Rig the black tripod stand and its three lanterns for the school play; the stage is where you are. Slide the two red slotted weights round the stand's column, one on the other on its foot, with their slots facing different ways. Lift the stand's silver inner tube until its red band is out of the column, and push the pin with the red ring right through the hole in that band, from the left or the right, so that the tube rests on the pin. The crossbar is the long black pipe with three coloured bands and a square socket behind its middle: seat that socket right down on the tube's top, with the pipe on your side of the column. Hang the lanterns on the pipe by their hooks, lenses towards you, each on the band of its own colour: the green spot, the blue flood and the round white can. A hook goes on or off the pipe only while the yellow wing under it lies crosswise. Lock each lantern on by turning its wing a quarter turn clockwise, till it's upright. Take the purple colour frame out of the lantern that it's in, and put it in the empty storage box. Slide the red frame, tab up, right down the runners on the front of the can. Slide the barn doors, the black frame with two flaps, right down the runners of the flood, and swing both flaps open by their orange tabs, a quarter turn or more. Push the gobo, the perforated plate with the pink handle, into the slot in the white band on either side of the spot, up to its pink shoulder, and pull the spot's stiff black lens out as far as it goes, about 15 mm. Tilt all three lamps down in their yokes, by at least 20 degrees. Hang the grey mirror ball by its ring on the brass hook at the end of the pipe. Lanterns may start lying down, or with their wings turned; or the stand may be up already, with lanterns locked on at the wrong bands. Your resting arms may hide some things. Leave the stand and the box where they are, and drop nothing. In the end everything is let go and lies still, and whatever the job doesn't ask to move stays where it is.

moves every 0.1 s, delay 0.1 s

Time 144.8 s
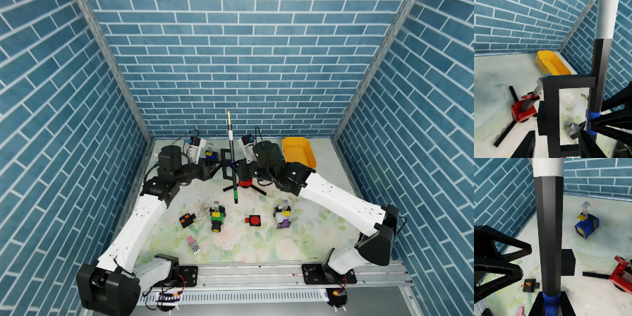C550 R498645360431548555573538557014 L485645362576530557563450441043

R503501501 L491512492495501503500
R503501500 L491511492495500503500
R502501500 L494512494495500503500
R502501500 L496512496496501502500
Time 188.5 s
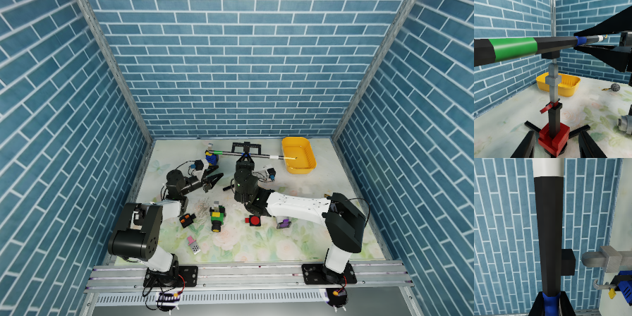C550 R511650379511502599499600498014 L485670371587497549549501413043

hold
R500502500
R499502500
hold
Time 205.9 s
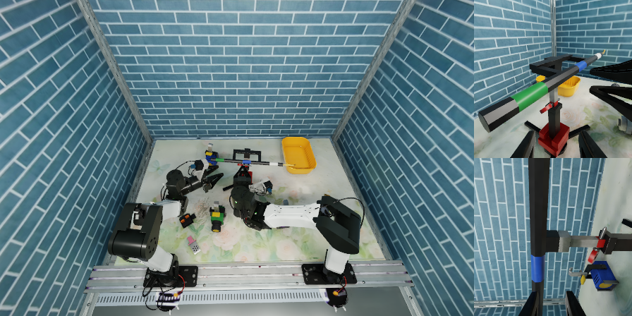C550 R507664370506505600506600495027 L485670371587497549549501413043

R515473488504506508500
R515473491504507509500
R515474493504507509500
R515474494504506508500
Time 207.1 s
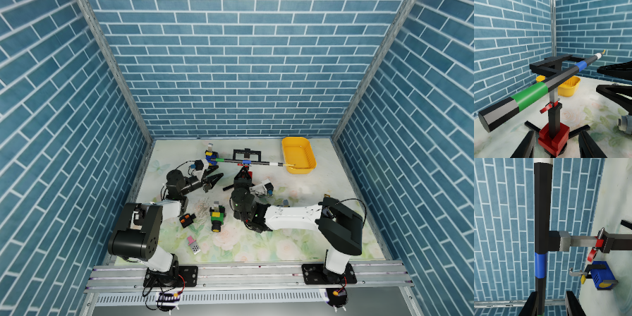C550 R508663368508504600505600496027 L485670371587497549549501413043

R509482497503504506500
R505489499502503504500
R504492499501502503500
R503492499501502503500
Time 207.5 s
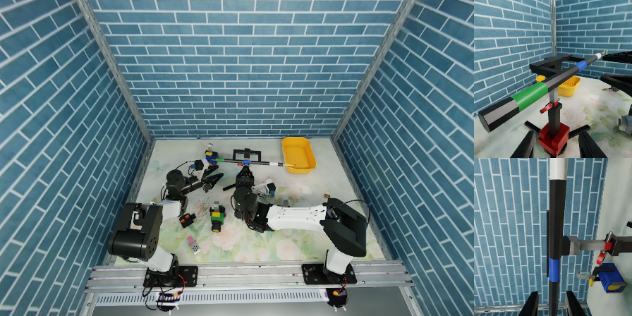C550 R510659368510502599502600498027 L485670371587497549549501413043

R503492499501502503500
R503492499501502503500
R503492499501501503500
R503492499501501502500
R503492499
R503492499
R503492499
R503492499
R503492499
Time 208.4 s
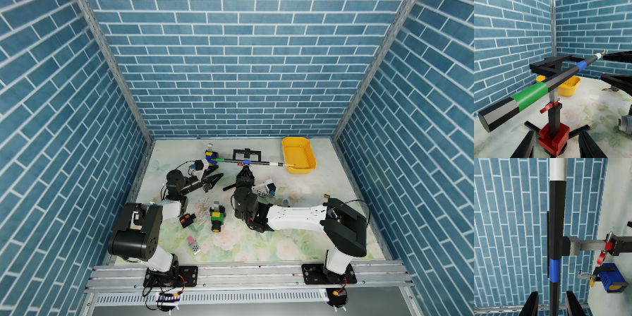C550 R510659367510502599501600498027 L485670371587497549549501413043

R502494499
R501497500
hold
hold
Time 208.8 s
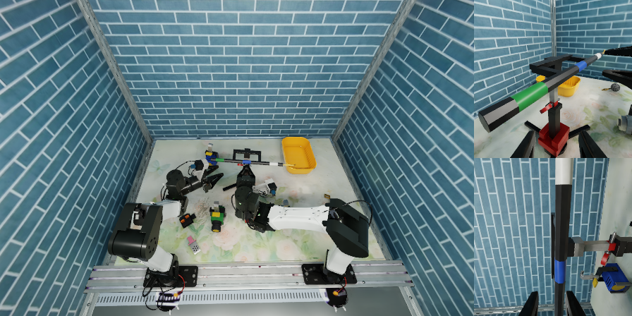C550 R511658367510502599499600498027 L485670371587497549549501413043

L493500496
L486501492
L477506495497496501505
L469510500495492501505
L471521523488483503515
L474535543481475505512
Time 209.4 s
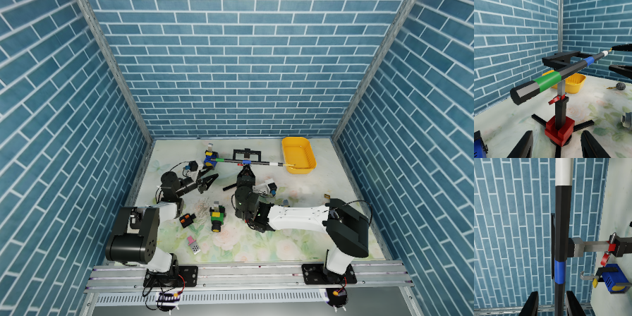C550 R511658367511502599499600498027 L479671371584499554554499416050

L475545561477468510519
L472549574475463514513
L472551571475463518517
L470552565475465521510
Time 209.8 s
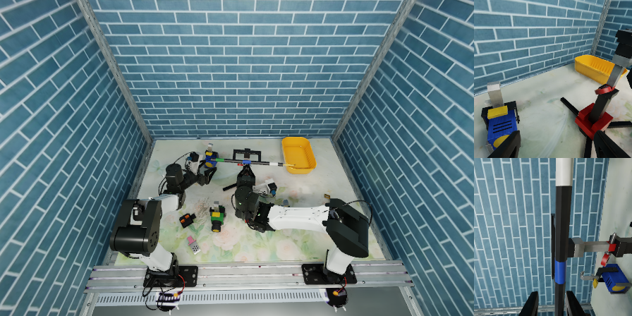C550 R511657367511502599499600498027 L472681389565517574576489436074

L471550554477469522512
L473548546479474521507
L482542535484482516505
L489536527489488511500
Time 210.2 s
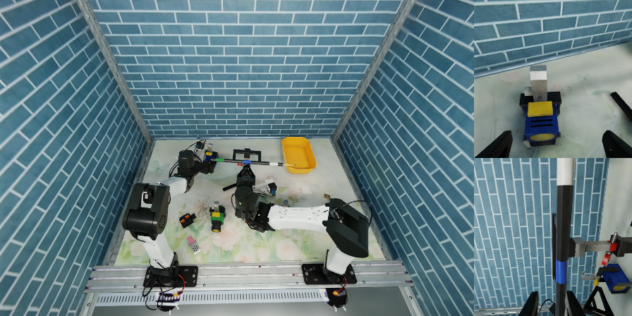C550 R511657367511502599499600498027 L467692407537541583592494462087

L495528518493494507500
L499519515496497505500
L500509510499499503500
L501503507
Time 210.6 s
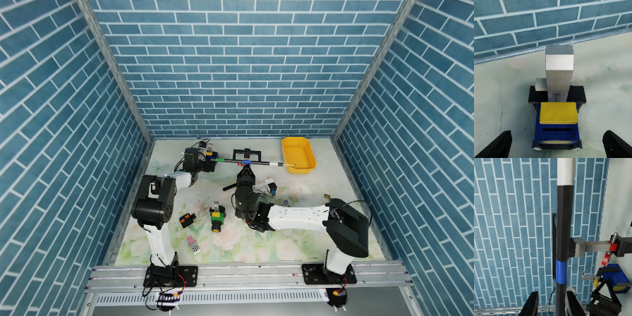C550 R511657367511502599499600498027 L465700413528550582595498469088

L501501504
L501501504
L502501504
L502501504
L502501504
L502501504
L502501504
L502501503
L501501502
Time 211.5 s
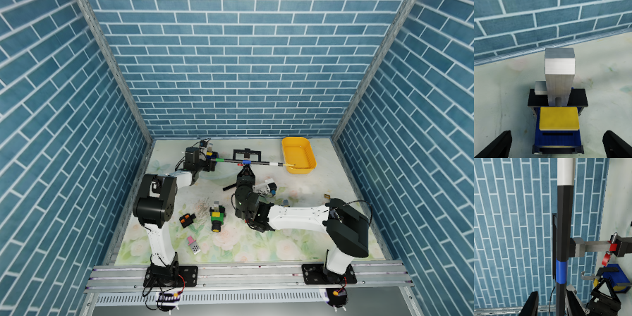C550 R511657367511502599499600498027 L465700414528550582595499469088

hold
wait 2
L501504506
L503508511500499500500
L505511516
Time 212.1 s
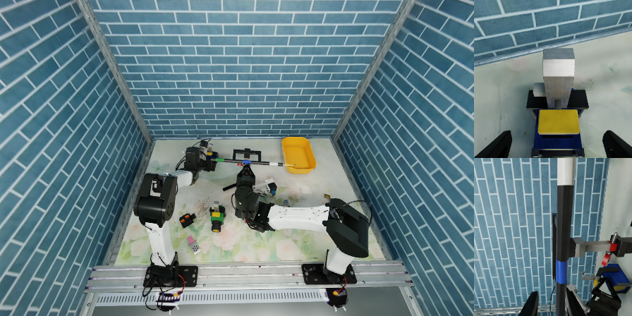C550 R511657367511502599499600498027 L465701415528551582595499468088

L506512518
L505507516
L504503513
L502499507
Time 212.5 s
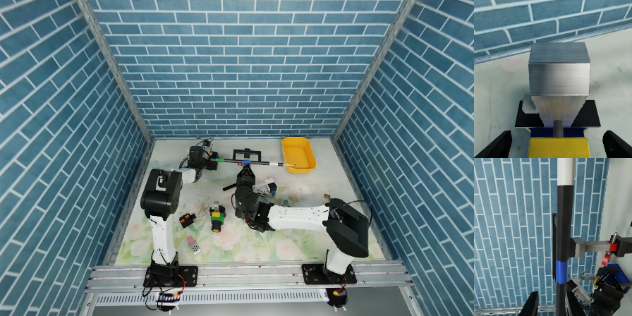C550 R511657367511502599499600498027 L467706420527552581595500468088

L501497504
L501497502
L500497502
L500497502
L500497502
L500497502
L500497502
L500497502
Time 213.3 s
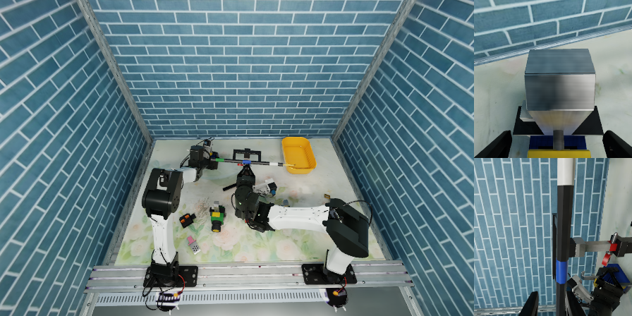C550 R511657367511502599499600499027 L467706421527552581595500469088

L500498501
hold
hold
L501502503
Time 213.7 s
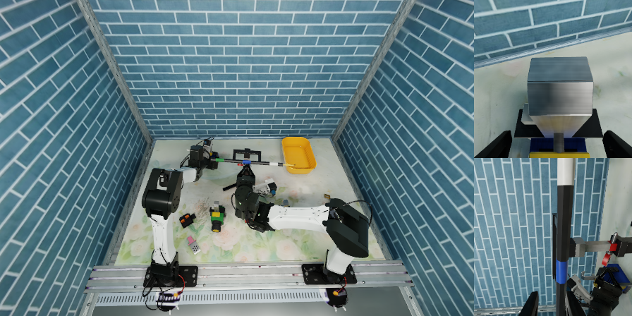C550 R511657367511502599499600499027 L467706421527551582595500469088

L502503505
L502504507
L502504507
L503504507
L503503506
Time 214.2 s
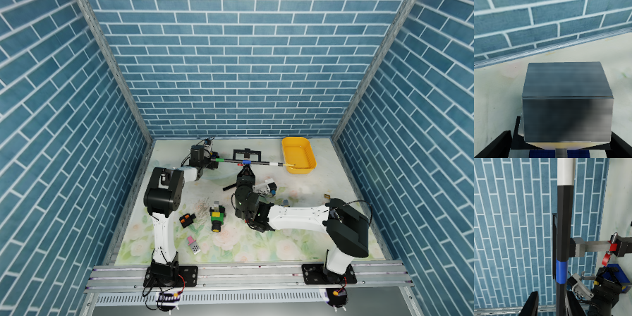C550 R511657367511502599499600499027 L468707423527551582595500469088

L502502503
L501501501
hold
hold
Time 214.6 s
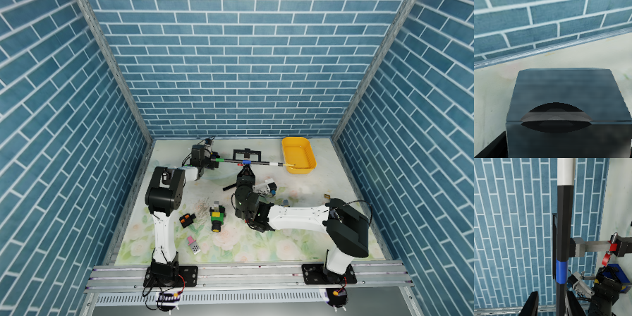C550 R511657367511502599499600499027 L468708425527551582595500469088

L501500501500499500460
L500500501500499500460
L501500500500499500460
L500500500500500500460
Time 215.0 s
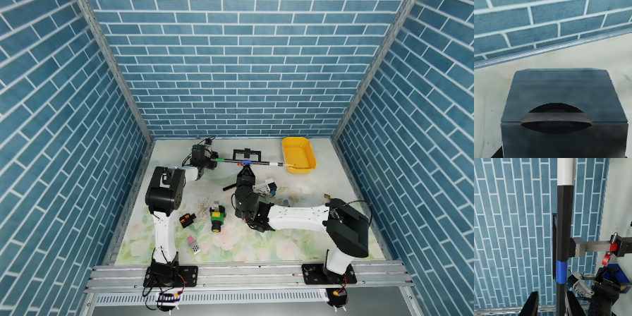C550 R511657367511502599499600499027 L468708425527551582595500469067

L500500500500500500460
L500500500500500500460
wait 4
R501500499500499498500 L500491500
R503501499499497496500 L500483500
R506502498499494491500 L498469497
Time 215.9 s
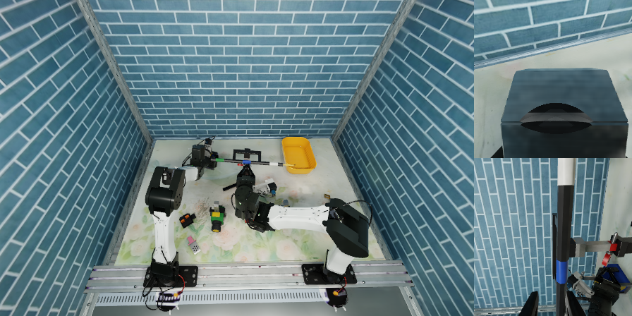C550 R511657367511502599500600499027 L468708425527551582595500469067

R509504497498491486500 L496455495
R511502498499492487500 L496452494
R511497498500491488500 L491442490505499499490
R512497499500491488500 L486433488508499499490
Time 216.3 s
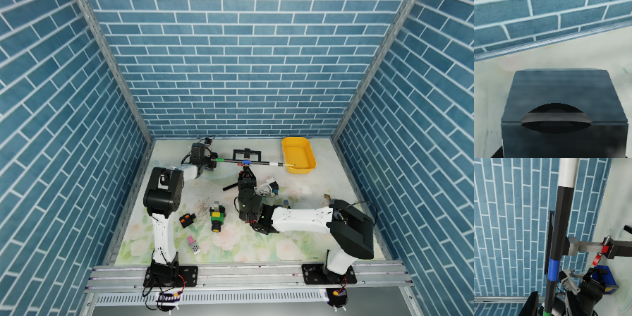C550 R512659366504503600511599497027 L468706422526557578595499470067

R513499498500490486500 L483429484509499498490
R512499498500490486500 L478431479508498499490
R512499498500489485500 L476438476506498499490
R511500498500489485500 L478447474505499499490
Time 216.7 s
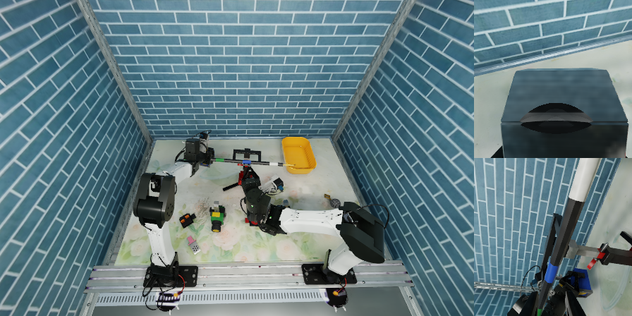C550 R515660366496503600523597498027 L464691418524554581596499472067

R511502497500489485500 L481452468504500499490
R511503497501488484500 L484454464504500499490
R511505497501488484500 L486455462504500500490
R511504497501488484500 L489456460505500500490
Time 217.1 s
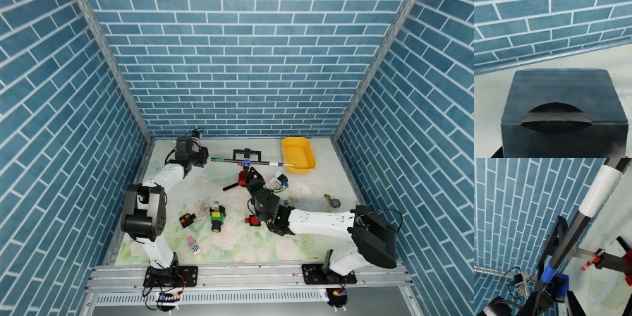C550 R518660365486504599536593502027 L458682409522554581597499475067

R510503496501488484500 L490460458506500500490
R509503495502488485500 L490465457505500500490
R510505495502488484500 L489467457505499500490
R510506495502488484500 L489468457505499500490
